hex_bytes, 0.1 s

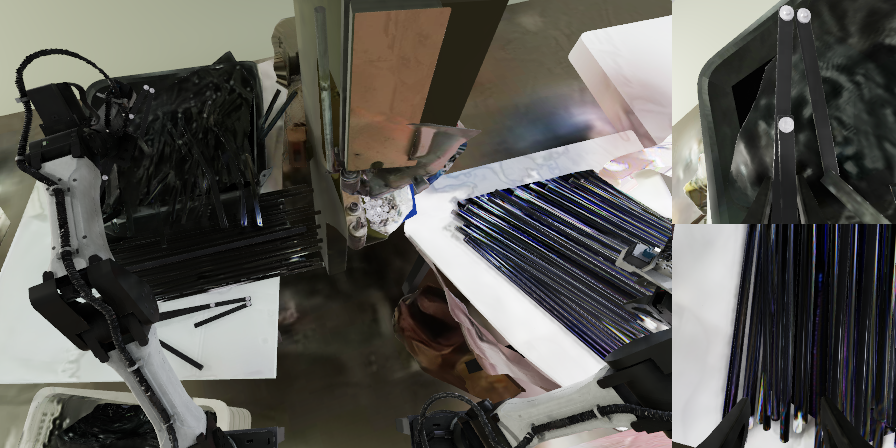R 549 660 193, -20 94 28, 62 -9 78, 50. L -446 602 513, -16 67 72, 90 41 -18, 17. Camera 798, 0 89 46, 100 0 0

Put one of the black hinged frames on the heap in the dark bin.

80080080080080080078B7F380D815800800800FFF
